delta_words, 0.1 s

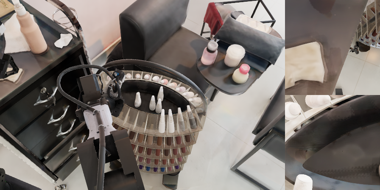R -93 745 468, 27 70 66, 89 7 -44, 16. L -396 526 435, 15 89 43, 95 0 -33, 92. Camera 1522, 0 84 54, 100 0 0

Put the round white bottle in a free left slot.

R left 1 down 4 away 1 ccw 1 tipright 1 close 5 L right 0
